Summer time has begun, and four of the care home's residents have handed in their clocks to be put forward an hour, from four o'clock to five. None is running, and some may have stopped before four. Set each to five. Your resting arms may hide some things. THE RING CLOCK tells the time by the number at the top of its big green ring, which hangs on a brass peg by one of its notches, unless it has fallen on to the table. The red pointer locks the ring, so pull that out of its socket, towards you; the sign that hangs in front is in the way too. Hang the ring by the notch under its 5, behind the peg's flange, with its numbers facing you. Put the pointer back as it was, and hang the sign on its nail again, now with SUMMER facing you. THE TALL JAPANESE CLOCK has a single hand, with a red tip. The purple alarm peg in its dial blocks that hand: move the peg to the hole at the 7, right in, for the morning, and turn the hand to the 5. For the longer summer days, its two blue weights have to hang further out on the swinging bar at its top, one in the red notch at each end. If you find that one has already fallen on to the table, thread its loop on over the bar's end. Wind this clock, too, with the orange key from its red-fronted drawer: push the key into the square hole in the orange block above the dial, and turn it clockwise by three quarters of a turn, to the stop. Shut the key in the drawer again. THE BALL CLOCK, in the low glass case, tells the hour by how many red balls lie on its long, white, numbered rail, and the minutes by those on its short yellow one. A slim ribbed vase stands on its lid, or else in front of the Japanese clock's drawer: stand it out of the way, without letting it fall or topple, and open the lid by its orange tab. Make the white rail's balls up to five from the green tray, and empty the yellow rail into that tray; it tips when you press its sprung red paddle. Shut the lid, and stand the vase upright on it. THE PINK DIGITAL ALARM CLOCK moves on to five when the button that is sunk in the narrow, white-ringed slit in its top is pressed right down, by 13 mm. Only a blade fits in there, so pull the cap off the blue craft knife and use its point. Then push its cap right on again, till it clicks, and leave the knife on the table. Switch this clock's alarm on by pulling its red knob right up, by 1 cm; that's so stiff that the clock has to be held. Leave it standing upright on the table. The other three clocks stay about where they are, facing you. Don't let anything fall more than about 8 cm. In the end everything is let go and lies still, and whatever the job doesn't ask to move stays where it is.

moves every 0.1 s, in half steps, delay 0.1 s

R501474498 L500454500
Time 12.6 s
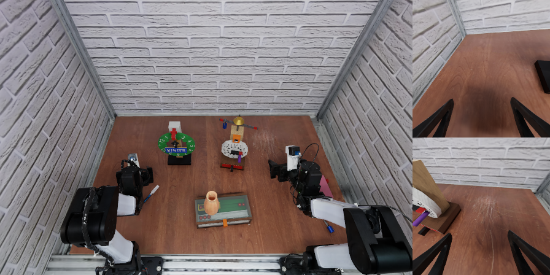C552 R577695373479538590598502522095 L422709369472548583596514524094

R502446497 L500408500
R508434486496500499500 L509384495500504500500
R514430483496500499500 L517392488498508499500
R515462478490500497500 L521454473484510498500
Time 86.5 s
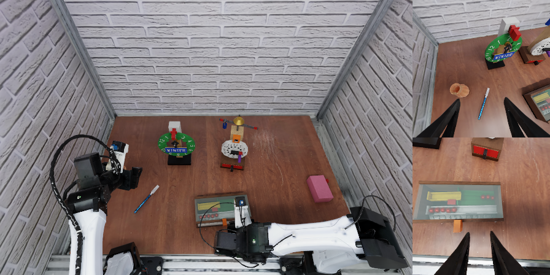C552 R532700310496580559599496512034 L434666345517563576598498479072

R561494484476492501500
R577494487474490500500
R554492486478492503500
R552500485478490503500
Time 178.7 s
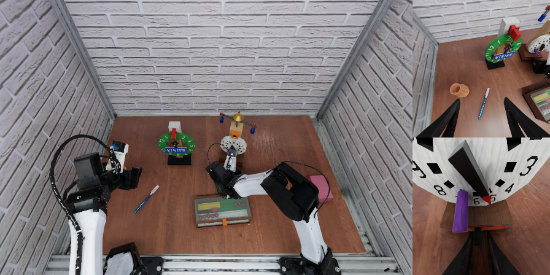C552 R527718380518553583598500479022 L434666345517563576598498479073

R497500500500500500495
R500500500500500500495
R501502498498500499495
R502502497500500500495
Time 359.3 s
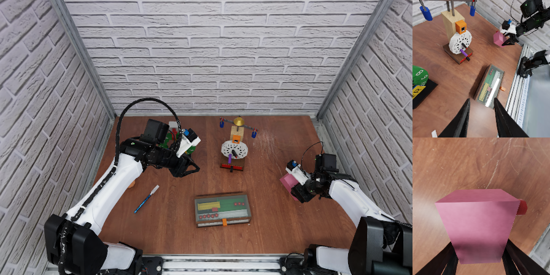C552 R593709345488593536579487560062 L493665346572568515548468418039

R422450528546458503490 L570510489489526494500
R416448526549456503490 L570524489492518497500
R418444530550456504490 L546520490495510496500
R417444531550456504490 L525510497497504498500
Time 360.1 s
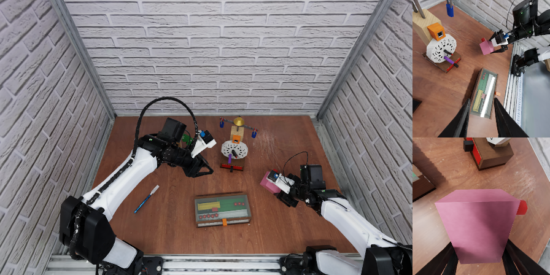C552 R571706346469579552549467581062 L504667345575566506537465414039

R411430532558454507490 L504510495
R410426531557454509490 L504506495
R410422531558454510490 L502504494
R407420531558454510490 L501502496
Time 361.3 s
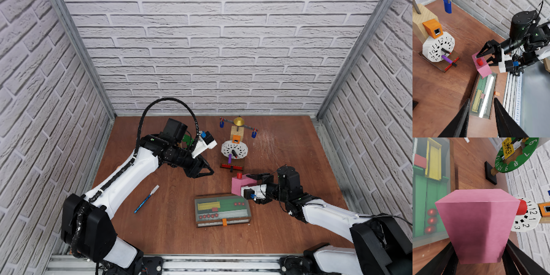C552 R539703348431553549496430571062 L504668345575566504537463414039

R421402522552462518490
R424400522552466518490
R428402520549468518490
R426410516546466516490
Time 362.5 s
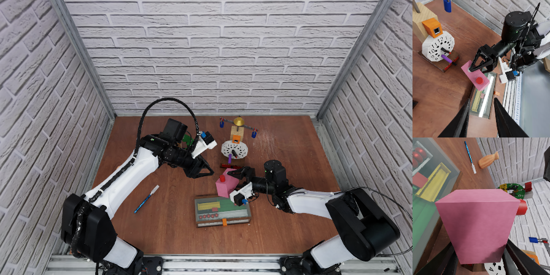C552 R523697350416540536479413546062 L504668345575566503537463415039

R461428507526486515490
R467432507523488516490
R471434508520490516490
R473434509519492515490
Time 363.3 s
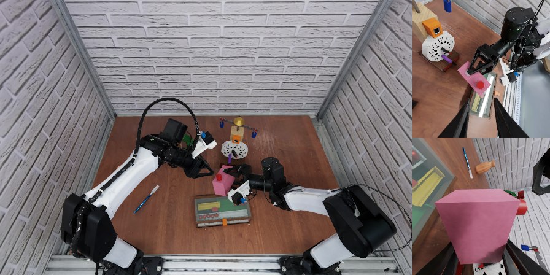C552 R518692351412533534480409537062 L504668345575566503537463415039

R496472499505498507490
R500484500
R500490500
R502496501
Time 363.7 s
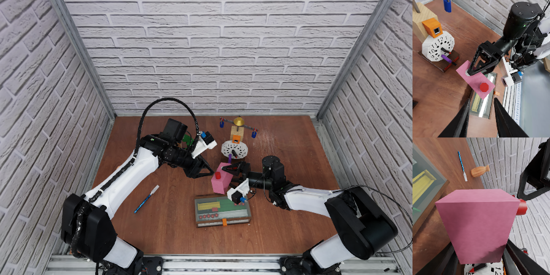C552 R517689351411530534482408534062 L504668345575566503537463415039

hold
hold
hold
hold
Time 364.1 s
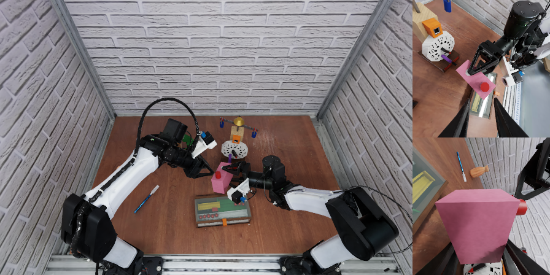C552 R517688351411529534483408534062 L504668344575566503537463415039

hold
L510506497498500499500
L518514494
L526518493497500498500
L528516497498500496500
L521508506
L517506511
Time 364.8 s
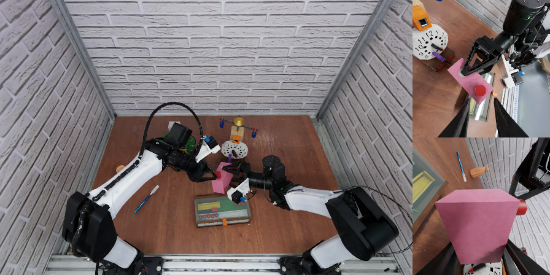C552 R517688351410529534483408534062 L508672342575566500535459416039

L517504511
L518506509
L518508509
L517508511
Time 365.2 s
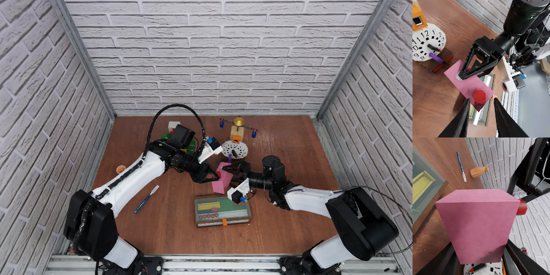C552 R517688351411530534482408534062 L510673342576565499535459416039

L517508514
L513506513506498499500
L509502512506498499500
L503500512506496499500
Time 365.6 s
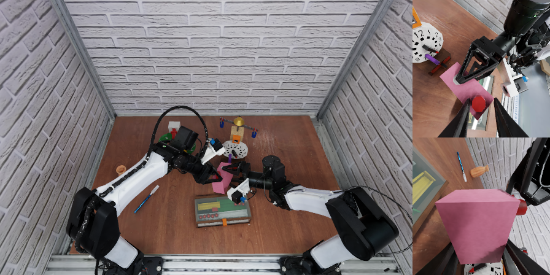C552 R517688351411530534482408535062 L512675342576565499534458416039

L503500512506496499500
L503500510506498499500
L503498510507498501500
L501498508
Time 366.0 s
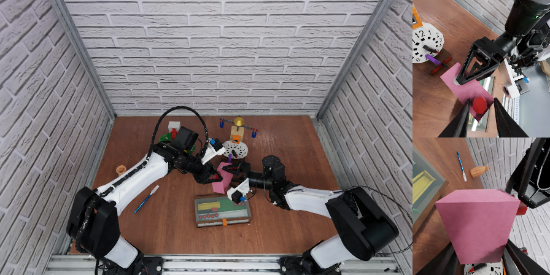C552 R517688351411530534482408535062 L512675343576565500535459416039

L501498506
L499498504
hold
hold
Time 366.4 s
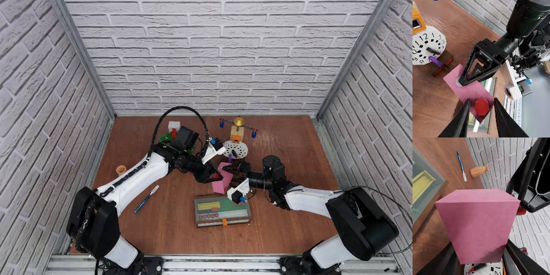C552 R517688351411530534482408535062 L512675343576565502536461415039

hold
L500498500500500500462
L500498500500500500462
L500498500498500499484
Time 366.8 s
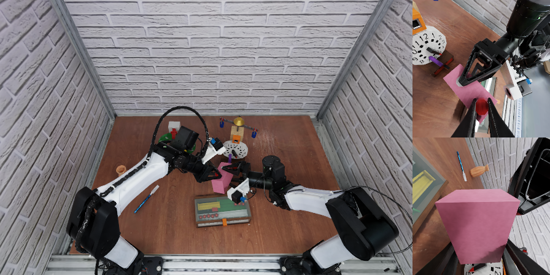C552 R517688351411530534482408535062 L512675343576565502535461415019

L500498500500500500483
L500498500500500500483
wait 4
L499492502
L498486503
L498480506
L495476509
R501506498 L495474509
R501508498 L495472509
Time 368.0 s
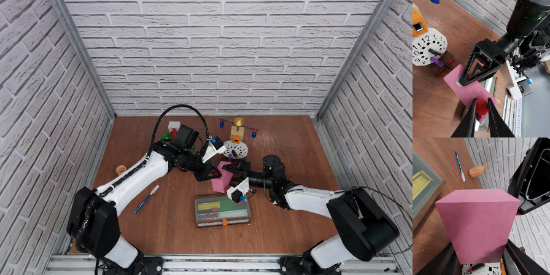C552 R517687351411529534484408534062 L512673344575566502536461415019

R501512496 L495470509
R501514496 L495466509
R501516496 L495468509
R504516495 L497470508
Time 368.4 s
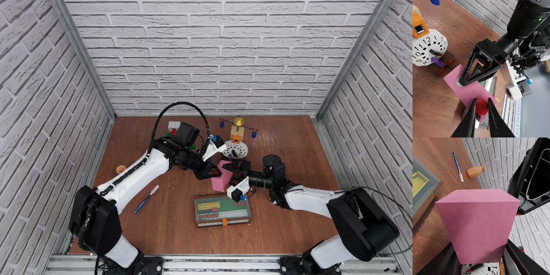C552 R517686352410527535485407535062 L512672344574567501536462415019

R504518495 L495474506499500494490
R502518494 L495476506499500494490
R502518494 L495476506499500494490
R502518494 L496476505499498494490
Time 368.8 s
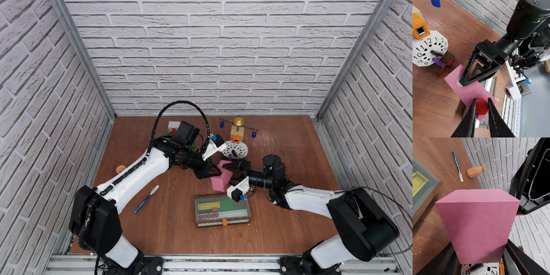C552 R517686352410527535485407534062 L512671345574567501536462415019

R504518495 L498480503498500493490
R502516494 L499488502
R501514496 L499488502
R501514496 L499488502
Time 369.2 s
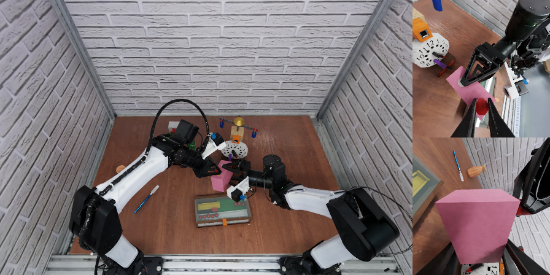C552 R517686352411528535484407534062 L512670345575567501535462415019

R501512496 L499488502
R501512496 L500488500
R501512496 L500488500
R501512496 L500488500
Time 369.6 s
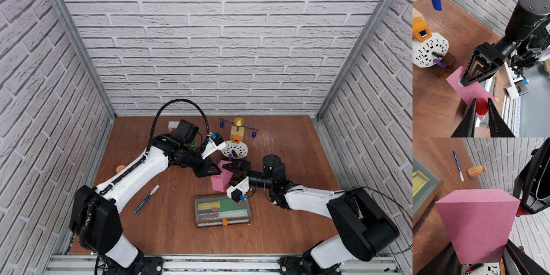C552 R517686352411528535484407534062 L512670345575567501535462415019

R501512496 L500488500
R502512494 L500488500
R501512496 L500488500
R501512496 L500488500
R502512494 L500488500
R502512494 L499484502
R502512494 L499480504
R502512494 L499476504
R502512494 L498474506
R502514494 L498476506
R501516493 L499478504
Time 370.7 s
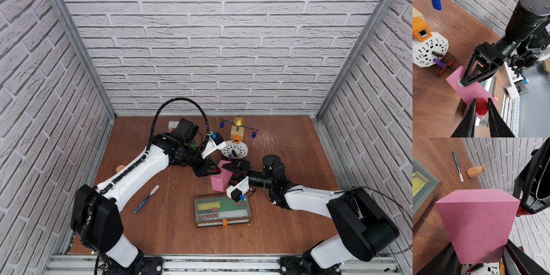C552 R517686352410528535485407535062 L512670345574567500535461415019

R503516492 L501478506499496494490
R503516492 L501478506502496494490
R503518492 L501478506502496494490
R503518492 L501478506501496493490
R503516492 L501478506501496493490
R503518492 L501480506502496494490
R503518492 L501480506502496494490
R503518492 L501480506502496494490
R503516492 L501480506502496494490
R503518492 L501478506502496494490
R503518492 L501480506501496493490
R503518492 L501480506502496494490
R503518492 L501480506502496494490
R503516492 L501480506502496494490
R503518492 L501480506502496494490
R502514494 L501480506502496494490
R502512494 L501480506502496494490
R502508497501498496525 L501480506502496494490
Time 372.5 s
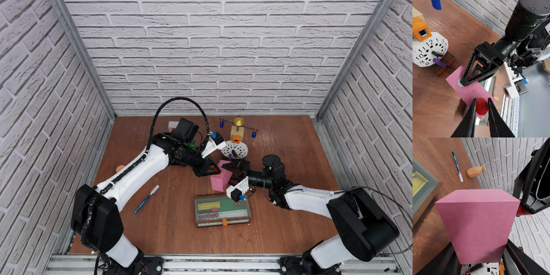C552 R517686352410527535485407535062 L511670345574567499535461415019

R501506498501498496525 L501480506502496494490
R501504498498498496528 L501480506502498494490
R499494502489502501508 L512488497510504497490
R499494502483504505500 L517490495512508497490
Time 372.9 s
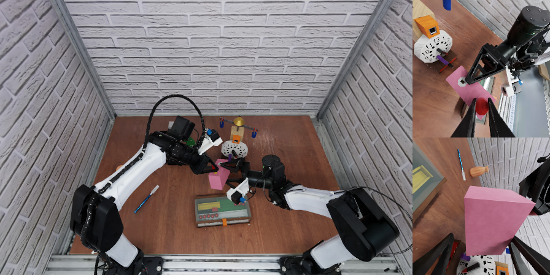C552 R517687351411529534479406526092 L509669346575566500539456419019

R498492503482506506500 L514490498512506497490
R498490503481506508500 L513490500512506497490
R499490504481506508500 L512490501512506497490
R517486498479506507500 L508494503510504497490
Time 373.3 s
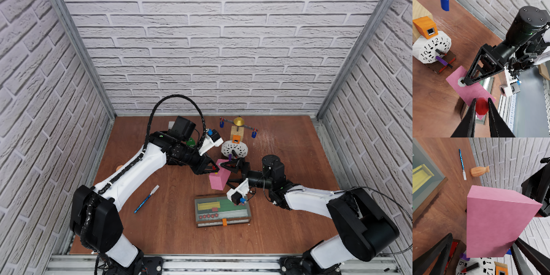C552 R517687351411529534479405525092 L510668346575566500538457418019

R529484492479506507500 L505496504508504499490
R536484487479506507500 L503498505506502499490
R527492488481504505500 L498504503
R523500487481504505500 L493510502
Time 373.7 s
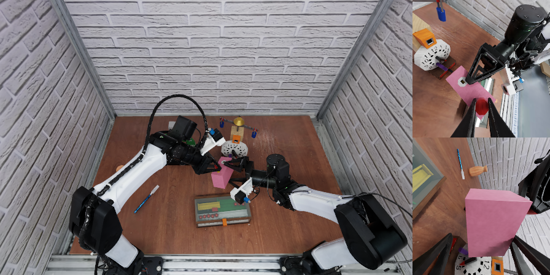C552 R521684350411528535480405525093 L512666346577564502534461415019

R521500489481504505500 L492510501495498503490
R524500489481504505500 L494510501495498503490
R524500489481504505500 L496510499
R521500489481504505500 L496510499
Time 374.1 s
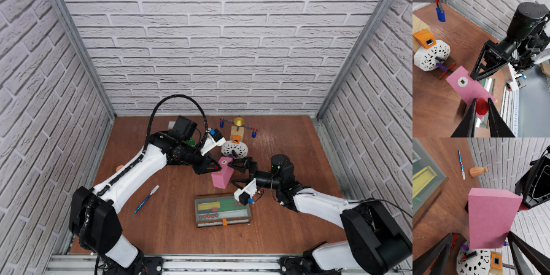C552 R524683349411528535480405526093 L512666346577564501534461414019

R520496490481504505500 L496508499
R518490494484504508500 L496508499
R512488494484504508500 L496508499
R508492496484504508500 L497506500
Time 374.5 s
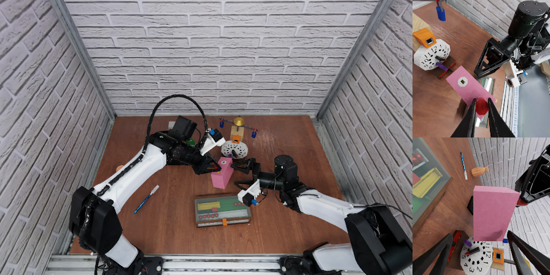C552 R526684348411530534479406527093 L511666346576565501535461415019

R502494497485504506500 L500506500
R503494500487504507500 L500504500
R503492500487504507500 L502504501
R503490500487506507500 L502504501
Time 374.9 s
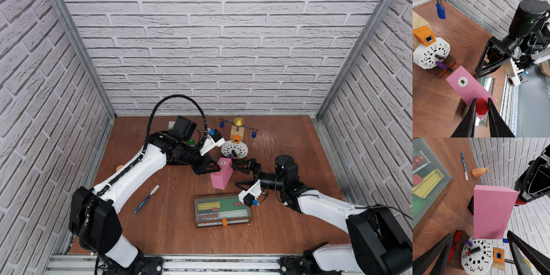C552 R526684348411530533479406528093 L511667346576565501535460415019

R502492501487506507500 L500504503
R502494501487504507500 L502504501
R502498501488504506500 L502504501
R502500501492502504500 L502504501
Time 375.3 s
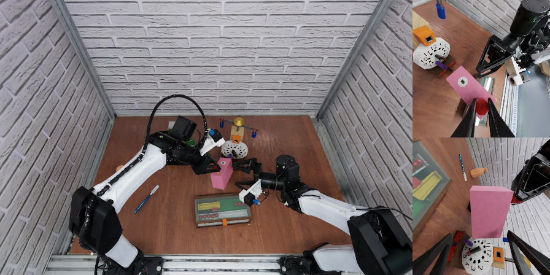C552 R527683348411529534482407532093 L511667346576565501535460415019

hold
hold
hold
hold
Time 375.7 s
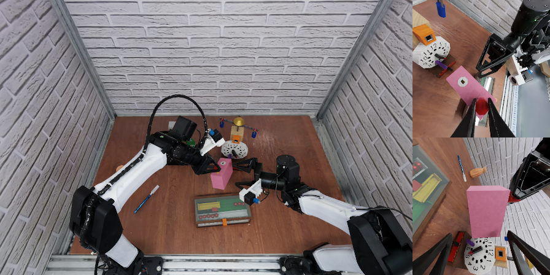C552 R527683347410529533483408535093 L511667346576565501535460416019

hold
R527492495498508503500
R556484488492514507500
R553482488492514507500
R547480489484518510490
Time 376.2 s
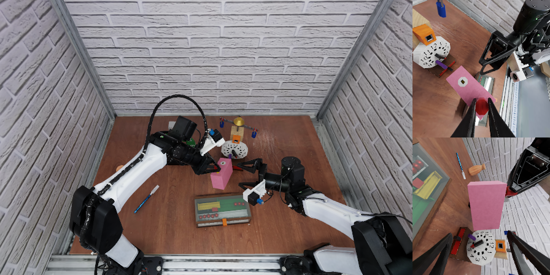C552 R534681347412527540488407536093 L511667346576565501536460416019

R540492491473524515490
R551500490464532517488
R557494496462538519493
R560490501462542519490
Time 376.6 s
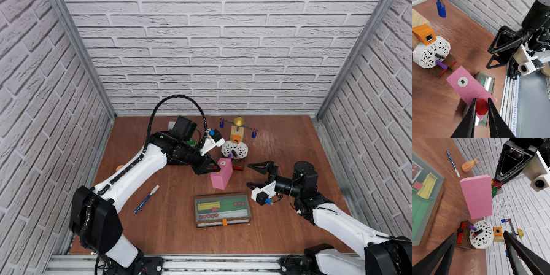C552 R541678345415524547501411546077 L511667346576565501536460416019

R562494503461544520494
R563502504458546521490
R564506502455546521493
R566506504455546521490
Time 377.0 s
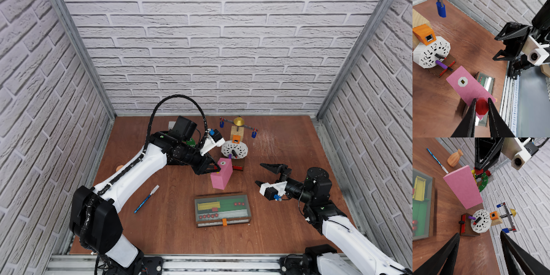C552 R550674345424523560521420557065 L511667346576565501536460416019

R567508502455546521493
R559510503458542518490 L528504499506494505490
R552510502462536516493 L558506497512488507490
R546504503466534514500 L583510494515482510490
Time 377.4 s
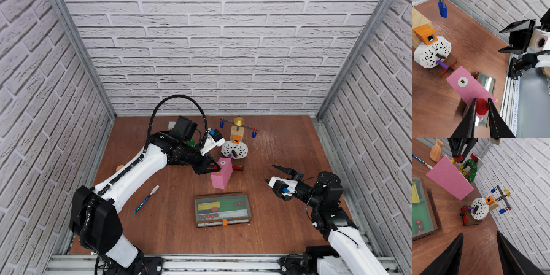C552 R558674344434528570540434564053 L514667346574567504538462416019

R535496504477526510500 L567508496512484507490
R535488504481524511495 L562516508513478510490
R538486504481526511495 L563524517514474511490
R545484505479530511500 L576528519519470515490
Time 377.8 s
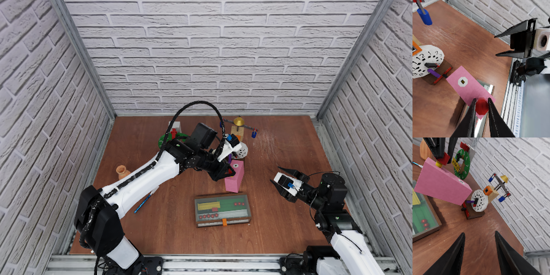C552 R564675344441532574551445566048 L525669343570570511544469416019

R533482503487524507500 L563514514517478508490
R534484502484524508500 L564508520521476506490
R537488501483526509500 L563508527523472506490
R544484502480528510500 L575514528526470505490
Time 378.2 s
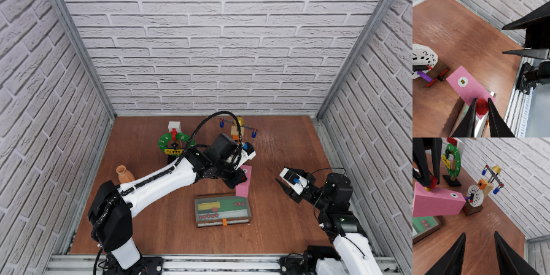C552 R568674344447535577561453564048 L536675342564575519552476418019

R534482502487522507500 L562510521523478503490
R533484500484522508494 L556518519522478505490
R534486499483524509494 L556522526522474505490
R541484499480528510500 L567526528526472505490
